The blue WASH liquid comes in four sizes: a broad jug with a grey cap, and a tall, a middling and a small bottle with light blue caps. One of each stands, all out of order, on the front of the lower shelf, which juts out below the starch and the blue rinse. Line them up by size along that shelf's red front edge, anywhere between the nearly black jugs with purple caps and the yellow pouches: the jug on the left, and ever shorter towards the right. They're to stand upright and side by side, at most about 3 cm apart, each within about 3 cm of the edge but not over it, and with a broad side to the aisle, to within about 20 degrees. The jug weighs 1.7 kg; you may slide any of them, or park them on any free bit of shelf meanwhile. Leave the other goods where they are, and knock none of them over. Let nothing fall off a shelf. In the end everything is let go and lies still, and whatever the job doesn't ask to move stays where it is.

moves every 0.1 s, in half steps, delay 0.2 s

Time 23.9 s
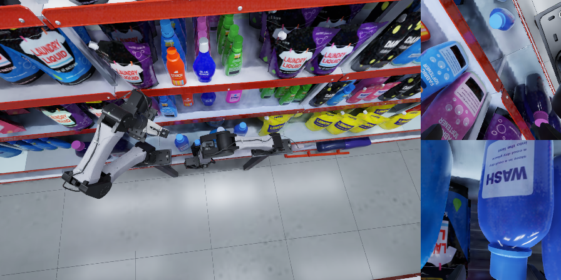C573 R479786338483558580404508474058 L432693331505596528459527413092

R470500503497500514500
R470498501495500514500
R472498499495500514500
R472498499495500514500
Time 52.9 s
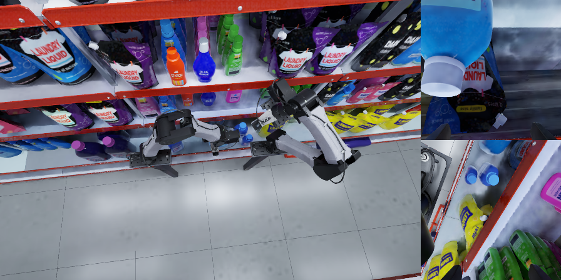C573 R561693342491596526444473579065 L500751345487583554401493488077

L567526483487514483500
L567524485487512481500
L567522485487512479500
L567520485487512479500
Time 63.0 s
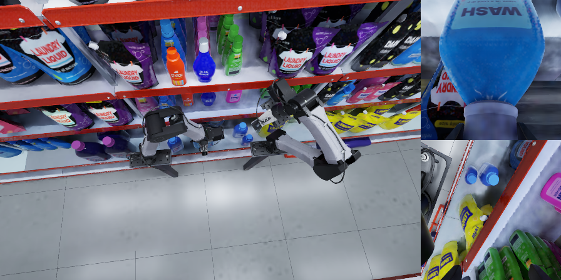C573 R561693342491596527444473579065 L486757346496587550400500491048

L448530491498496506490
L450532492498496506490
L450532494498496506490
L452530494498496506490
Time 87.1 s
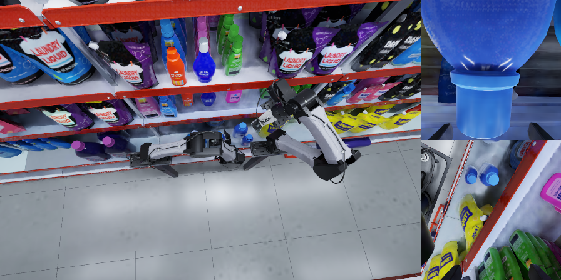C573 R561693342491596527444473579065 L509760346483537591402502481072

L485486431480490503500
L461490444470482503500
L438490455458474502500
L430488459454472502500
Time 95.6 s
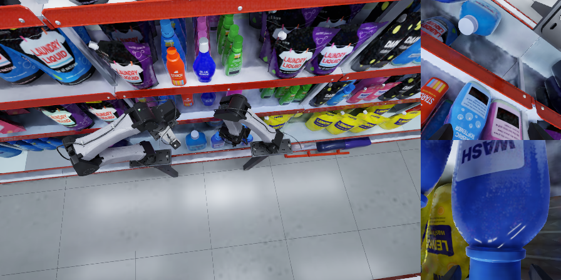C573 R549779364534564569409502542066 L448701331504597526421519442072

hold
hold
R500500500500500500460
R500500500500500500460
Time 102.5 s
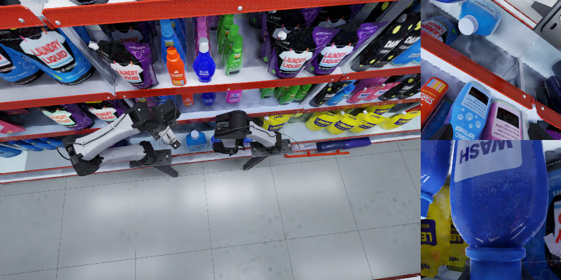C573 R536774351520564574403502525040 L448701331504597526421519442072

R498502494
R497502488
R499502488
R501506488
R503508488
R504508492
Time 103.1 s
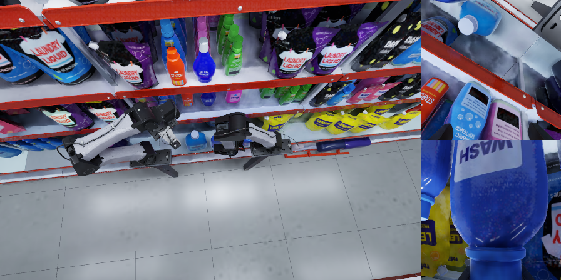C573 R535774350519564574403502524040 L448701331504597526421519442072

R504510494
R504512498
R504512498
R502508498
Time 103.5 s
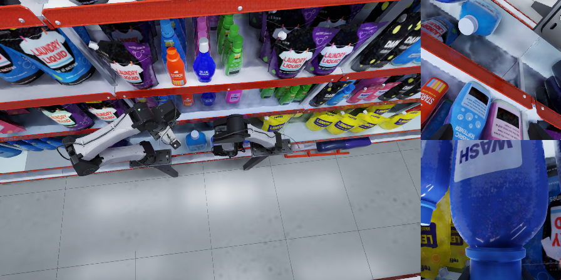C573 R535776349520564574403502524040 L448701331504597526421519442072

R498504500
R496502500
R496502500
hold
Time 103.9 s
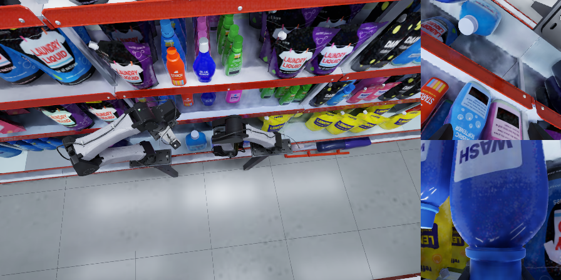C573 R536777349521564574403503524040 L448701331504597526421519442072

hold
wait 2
R500506498
R498510498498502502490
R498512496498502502526
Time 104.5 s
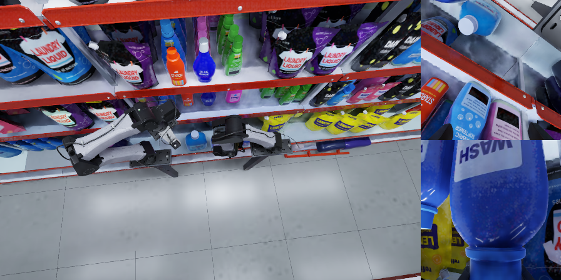C573 R536777349521564574403503525040 L448701331504597526421519442072

R494512496496502504526
R493492488498502504532
R491476478498502502509
R488458467
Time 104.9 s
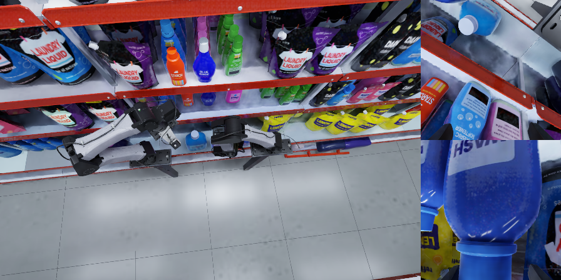C573 R536778349521564574403503525067 L448701331504597526421519442072

R482440461
R478428453496504506500
R485424443494506504500
R495430444492508500500
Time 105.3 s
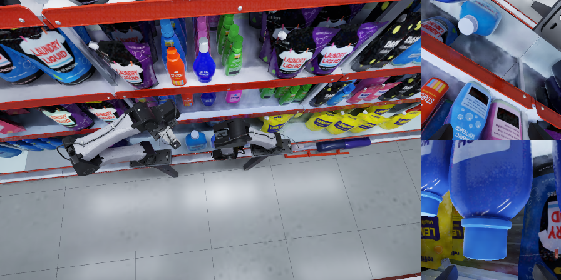C573 R534771345519562576403502523073 L448701331504597526421519442072

R507434448490510498500
R516458465488512495500
R519478477488512493500
R517496485488512495500
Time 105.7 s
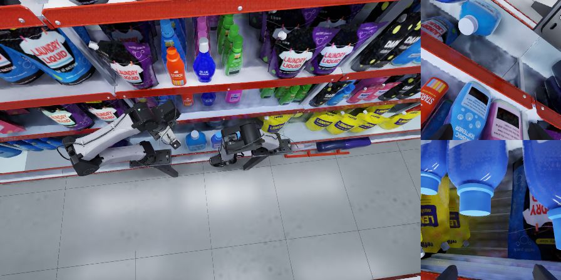C573 R530760338515561578402499520073 L448701331504597526421519442072

R509502484488510497500
R503504484486510501500
R501506484486508501500
R501504486488508501500
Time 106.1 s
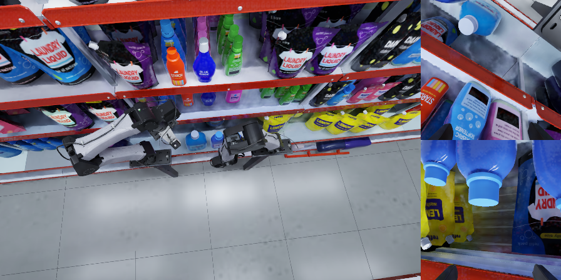C573 R532758338518560578402501522073 L448701331504597526421519442072

R501502488492506502500
R500502492494504502500
hold
hold
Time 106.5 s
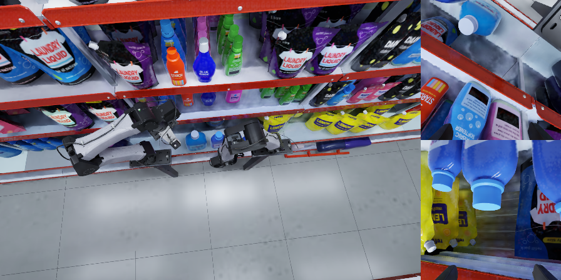C573 R532758336520563575403502525073 L448701331504597526421519442072

hold
hold
hold
hold
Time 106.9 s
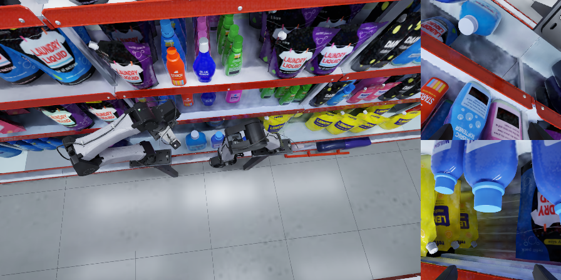C573 R532758336521564574403502526073 L448701331504597526421519442072

hold
hold
hold
hold
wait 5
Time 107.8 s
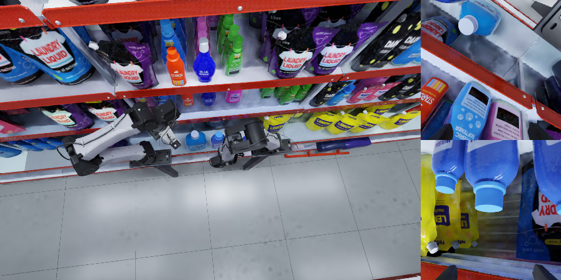C573 R532758336521564574403502526073 L448701331504597526421519442072

done
